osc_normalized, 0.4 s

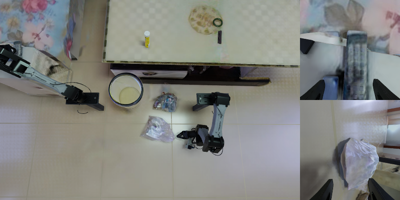R -247 -264 69, -17 85 -50, 3 51 86, 55. L 297 907 495, 54 10 -84, 15 -99 -2, 75. Camera -222 -12 1409, 21 0 -98, 1 -100 0

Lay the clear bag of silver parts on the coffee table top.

[-0.037, 0.158, -0.091, 0.000, -0.009, -0.001, -0.19, 0.041, 0.016, -0.158, -0.003, -0.012, -0.008, -0.62]
